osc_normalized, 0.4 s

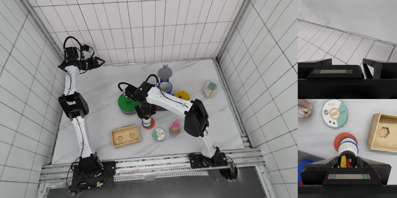R 244 15 120, -2 -2 -100, -30 95 -1, 40. L 630 295 163, 57 -62 -53, 33 77 -55, 66. Camera -121 13 933, 50 -2 -86, -7 -100 -2

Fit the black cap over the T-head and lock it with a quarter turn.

[-0.001, -0.007, 0.000, 0.000, -0.001, -0.007, -0.26, 0.000, 0.000, 0.000, 0.000, 0.000, 0.000, -0.39]
